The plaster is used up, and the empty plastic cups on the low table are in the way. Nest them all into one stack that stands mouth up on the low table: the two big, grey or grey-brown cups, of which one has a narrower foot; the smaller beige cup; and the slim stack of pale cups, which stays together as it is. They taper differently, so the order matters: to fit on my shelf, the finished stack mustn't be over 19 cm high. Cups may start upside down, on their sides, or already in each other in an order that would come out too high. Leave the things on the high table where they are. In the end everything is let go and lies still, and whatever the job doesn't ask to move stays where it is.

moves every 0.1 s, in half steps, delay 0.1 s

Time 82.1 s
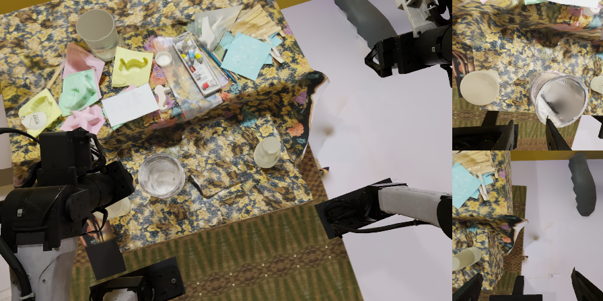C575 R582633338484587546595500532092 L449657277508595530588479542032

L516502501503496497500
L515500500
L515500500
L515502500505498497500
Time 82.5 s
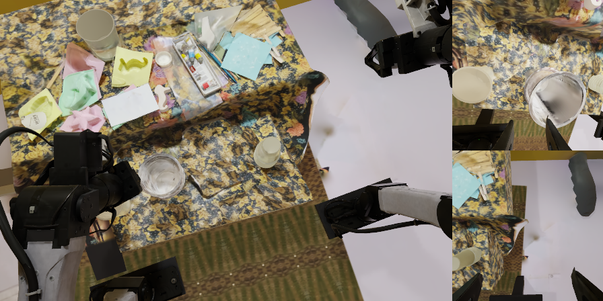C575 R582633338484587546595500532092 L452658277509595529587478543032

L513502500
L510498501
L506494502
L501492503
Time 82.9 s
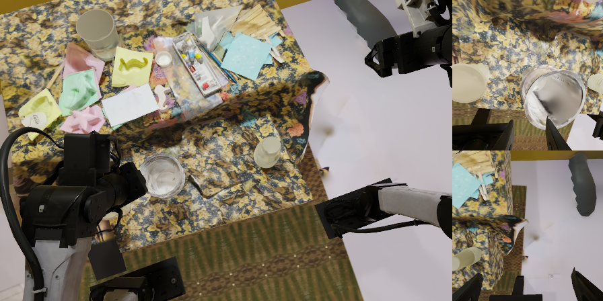C575 R582633338484587546595500532092 L454660276510595528587478544032

L501490503
L499490502
L499492502
L497496501
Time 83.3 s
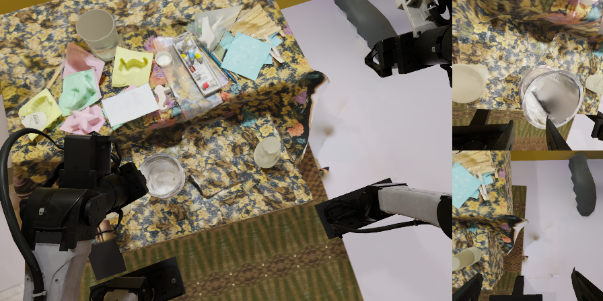C575 R582633338484587546595500532092 L454659276510595531587476544032

hold
hold
hold
L502508501
L506518502
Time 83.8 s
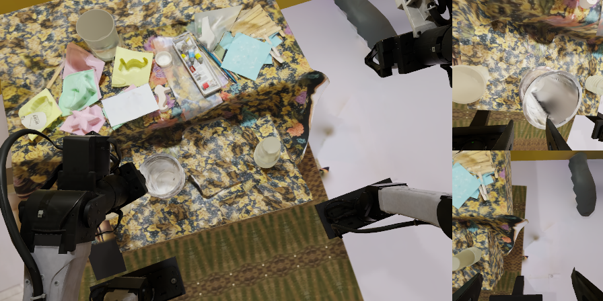C575 R582633338484587546595500532092 L454659277510594531587477544032

L508530502499500502500
L506536502
L504534499
L503524499
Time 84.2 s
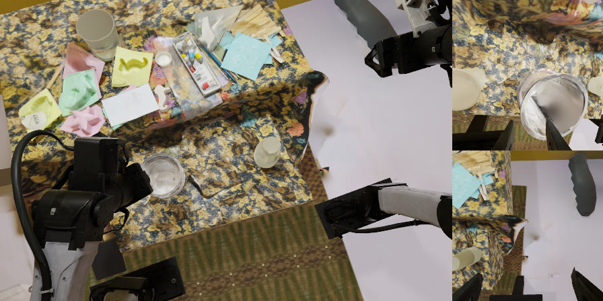C575 R582633338484587546595500532092 L455664277509594532587477543032

L503518499
L502516501
L503518499
L503518499
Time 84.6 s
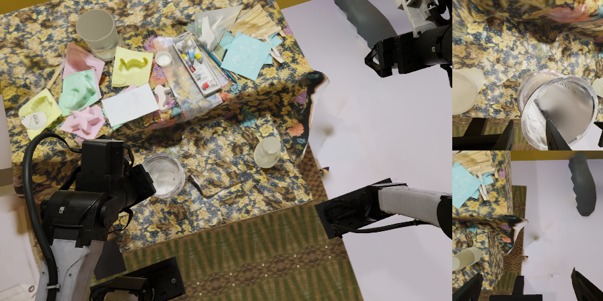C575 R582633338484587546595500532092 L456668278509594532587477543032

L501514498
L500512500
L500510500
L500508500
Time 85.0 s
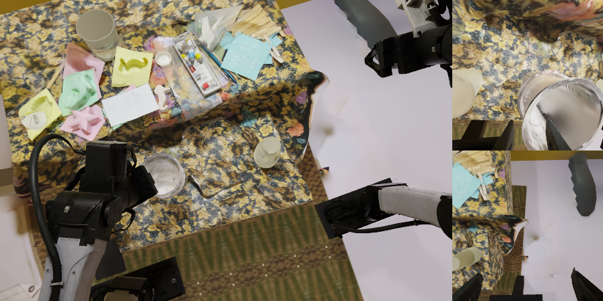C575 R582633338484587546595500532092 L456670278509594532587477543032

hold
L500500500499498502495
L500500500499498502495
L500500500500500500491
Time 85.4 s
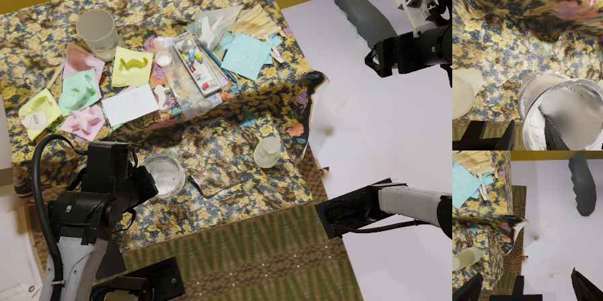C575 R582633338484587546595500532092 L456671278508595531587478544028

L500500500500500500491
L500500500500500500491
L500500500500500500491
L500500500500500500492
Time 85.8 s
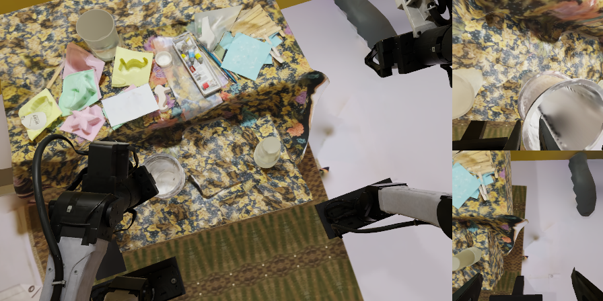C575 R582633338484587546595500532092 L456671278508595531587478544014

L500500500500500500494
L500500500500500500495
L500500500500500500495
L500500500500500500495
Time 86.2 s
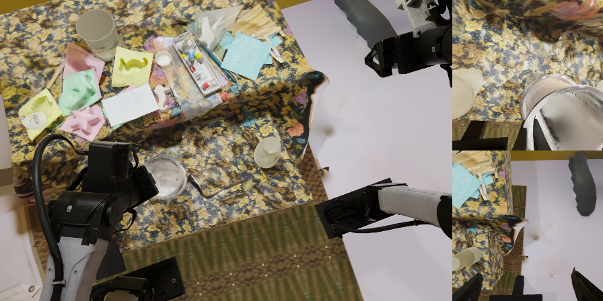C575 R582633338484587546595500532092 L456671278508595531587478544005

hold
hold
hold
L500500500500500500506
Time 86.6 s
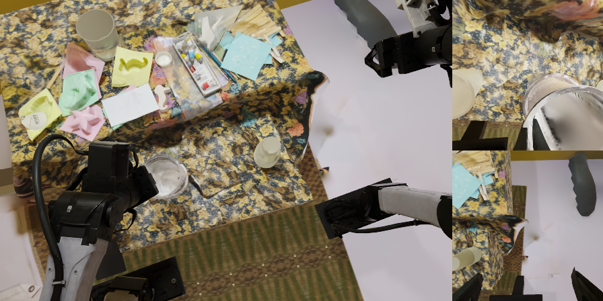C575 R582633338484587546595500532092 L456671278508595531587478544004

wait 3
L500496500
L500492500
L502484501
L502476501
L501466503
L501458509
L503462511
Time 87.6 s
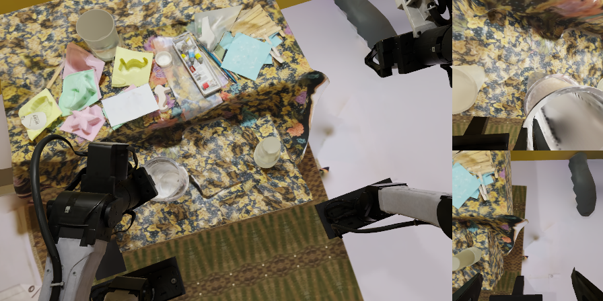C575 R582633338484587546595500532092 L456669276508595530587479544004

L503468511
L501476509
L501480509
L501484509
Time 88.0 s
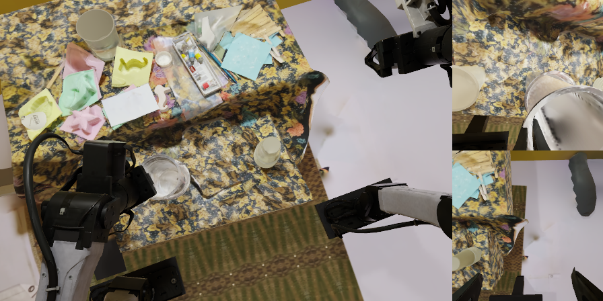C575 R582633338484587546595500532092 L456667276508595531587478544004

L501484509
L501484509
L501484509
L502490507
L501496503
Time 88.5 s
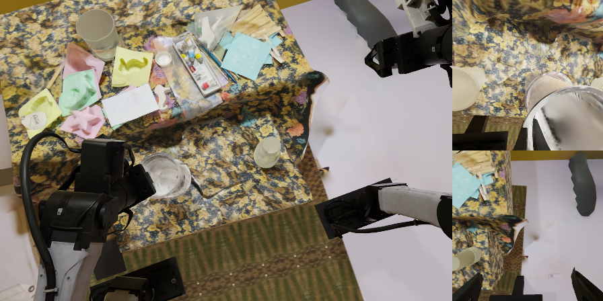C575 R582633338484587546595500532092 L456665277508594532587478544004

hold
hold
hold
hold
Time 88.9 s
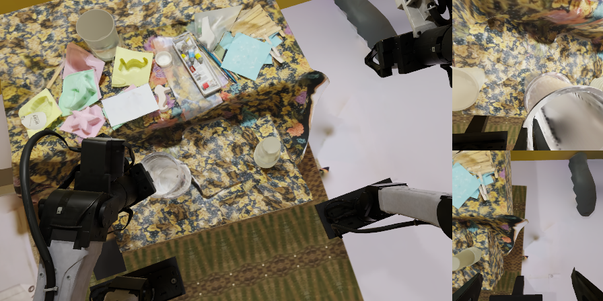C575 R582633338484587546595500532092 L456665277508595532587478544004

hold
L500490500
L499480502
L501456503
L501440503
L510428501503500497500
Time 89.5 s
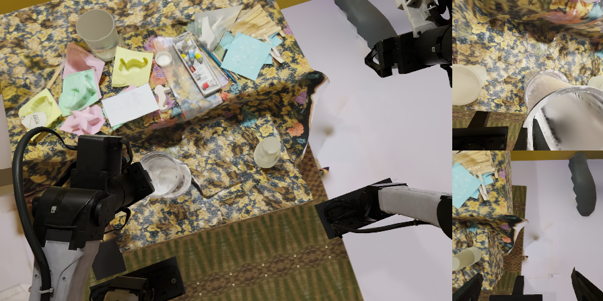C575 R582633338484587546595500532092 L456658277508595530587479544004

L519426500506502494500
L542440493507504485500
L564454485507508479500
L565470481505506478500
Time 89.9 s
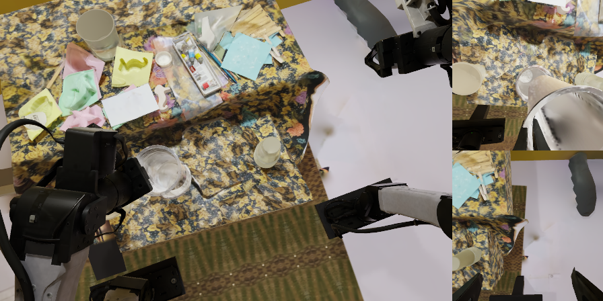C575 R582633338484587546595500532092 L460648277511594533588475541004

L573484477503508478500
L579494475502508475500
L578500475502508475500
L571528477495504484500
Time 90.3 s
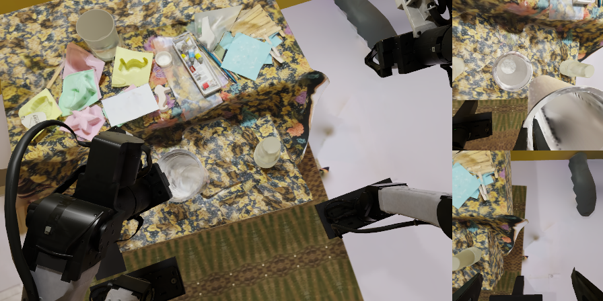C575 R582633338484587546595500532092 L473645274523591535587465534004

L564556477490500491500
L555568480487498496500
L537580483487492502500
L523590488489488509500
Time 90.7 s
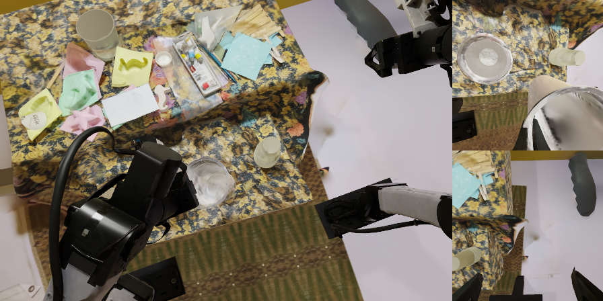C575 R582633338484587546595500532092 L485652272528591531587462532004

L516598490489486515500
L506594494492486518500
L497584495494484517500
L490572497497486516500
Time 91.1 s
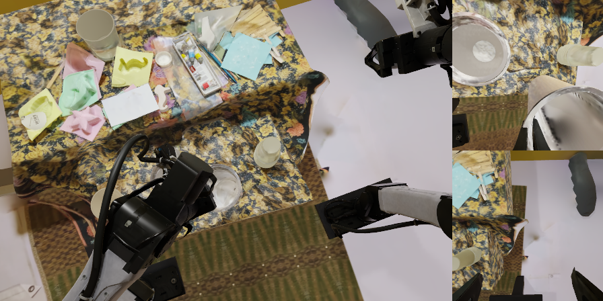C575 R582633338484587546595500532092 L488663271522593529588468536004

L490562497498486514500
L490554497498490512500
L489546496497492510500
L489542496497492510500
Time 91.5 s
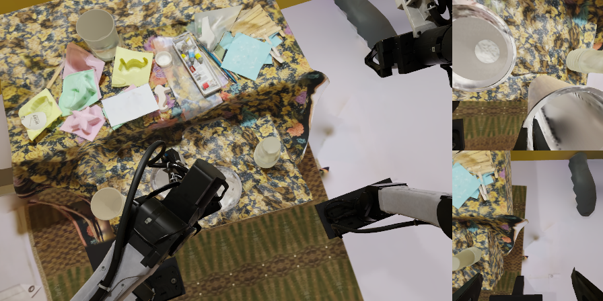C575 R582633338484587546595500532092 L489670271515594531587472541004

L489540494497494510500
L489542494497494510500
L489542494499496508500
L489540494499496508500
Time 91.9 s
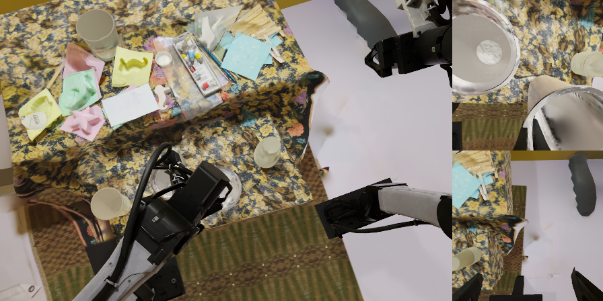C575 R582633338484587546595500532092 L489673271513594531587474542004

L488536492498496508500
L489528494496496507500
L489524494496498505500
L492522493
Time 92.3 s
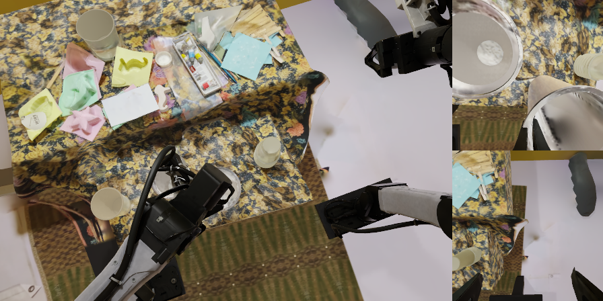C575 R582633338484587546595500532092 L489675271511594532587476543004

L492520493
L492520493
L491516495
L495510496
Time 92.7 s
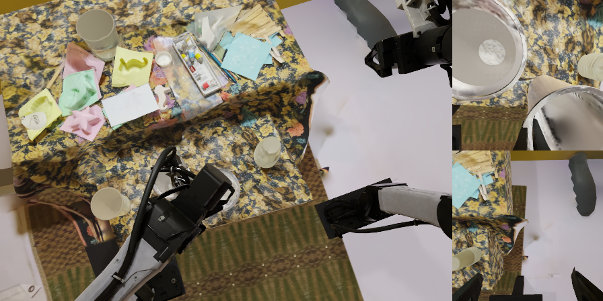C575 R582633338484587546595500532092 L488677271510595531587477544004

L496504499
hold
hold
hold
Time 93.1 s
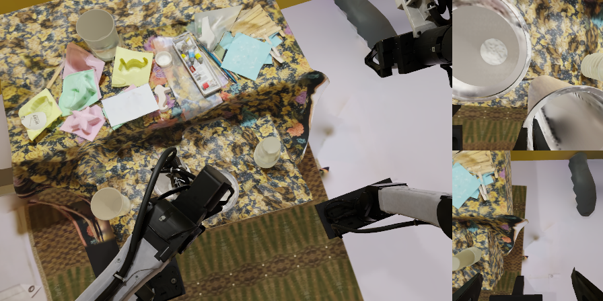C575 R582633338484587546595500532092 L487678270509595530587478544004

L499504502499500504500
L499508502496500507500
L496516505490500511500
L498522506487500515500
L499512508490500511500
L505502512496500507500
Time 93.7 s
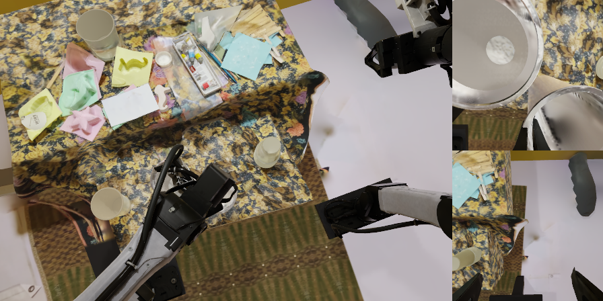C575 R582633338484587546595500532092 L486683270502597524588487545004

L508496513
L506500513
L505500510499502502500
L505502510
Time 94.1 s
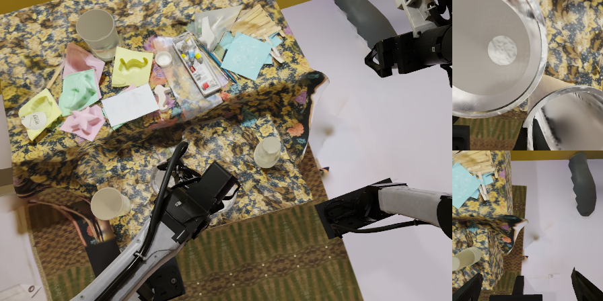C575 R582633338484587546595500532092 L486685270500597522588490546004

L506504508
L506500508
L504500506
L504500506500502500514
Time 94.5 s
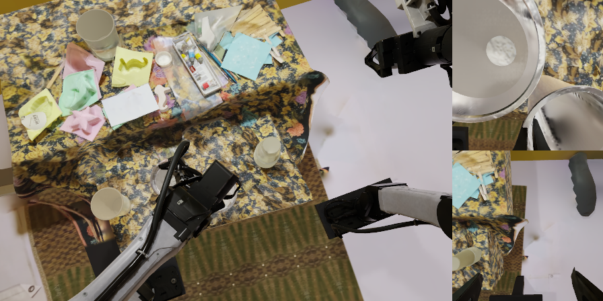C575 R582633338484587546595500532092 L486685271500597522588490546004

L504500506500502500514
L503500503500502500509
L503500503
L503500503
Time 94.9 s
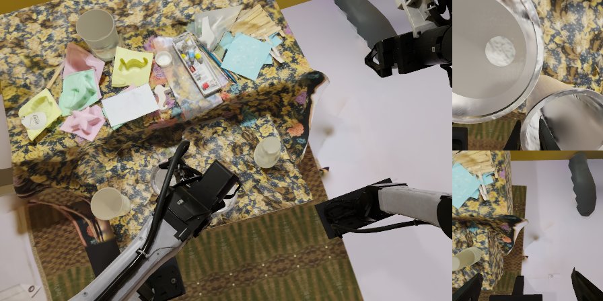C575 R582633338484587546595500532092 L487685271500597522588490546018

L503498503
L503498503
L503496503
L503496503
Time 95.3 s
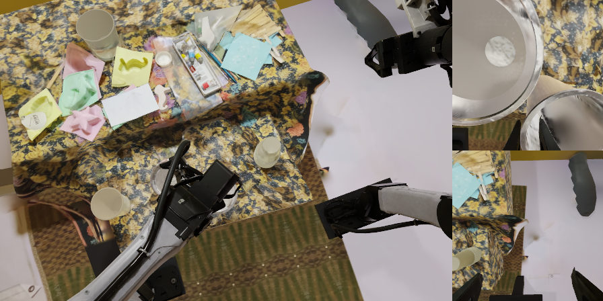C575 R582633338484587546595500532092 L487685271500597522589490545018

L503496503
L501496503
L503496503
L501496503
L501496503
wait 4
L500488500
L502478501
L499454502
L496438499
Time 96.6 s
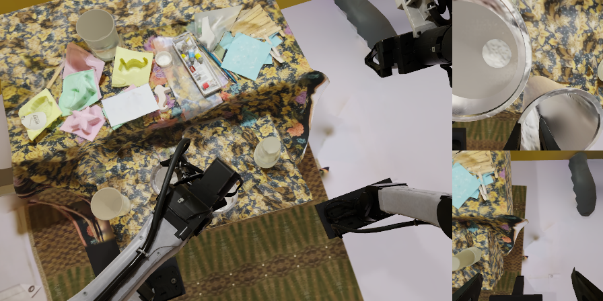C575 R582633338484587546595500532092 L487682272500597523589489545018

L482428503
L468426507
L447436508501502496507
L437442507502504494507
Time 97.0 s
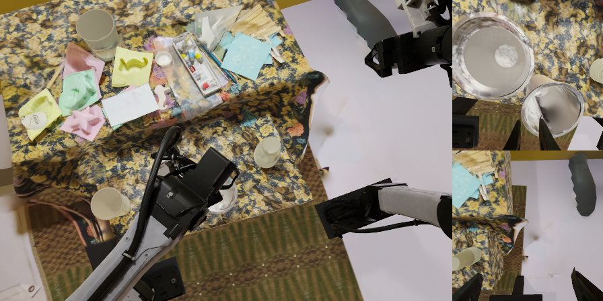C575 R582633338484587546595500532092 L484672274499597522588491546020

L441454502502506494500
L437468499504510493506
L434480497505510491506
L435486494504510493500
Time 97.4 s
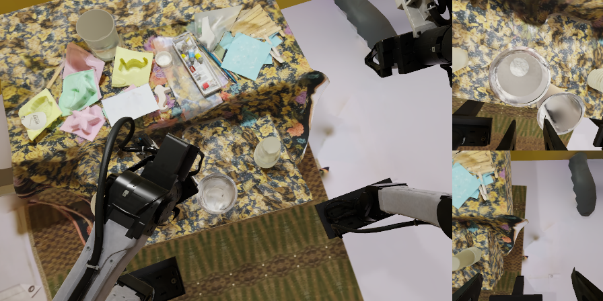C575 R582633338484587546595500532092 L470664277501597526587486548030

L447508489502512492500
L460528487500512494500
L469536486498510493500
L477532486496510492500
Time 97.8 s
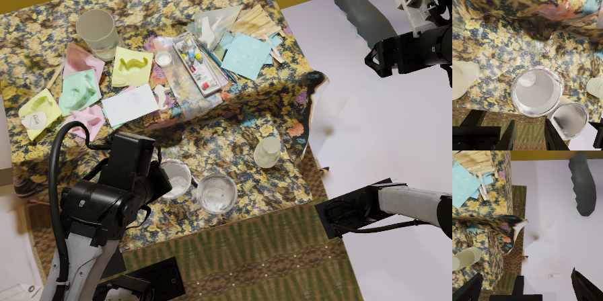C575 R582633338484587546595500532092 L461664278504595531587482546030

L483526486498508493500
L490522484497508495500
L495524484497506495500
L497526484497504495500
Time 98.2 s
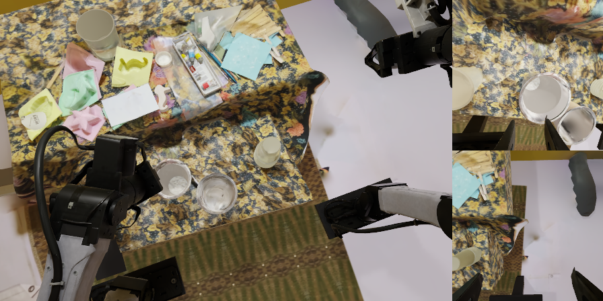C575 R582633338484587546595500532092 L458665279506595531587480544030

L495530484496502494500
L495530484496500492500
L496526486498500493500
L501522484497502495500
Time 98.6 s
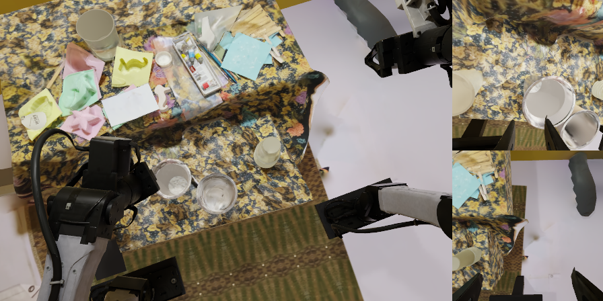C575 R582633338484587546595500532092 L456668279507594532587478544030

L504516482495502496500
L506516483495502496500
L505516485495502496500
L504516482495502496500
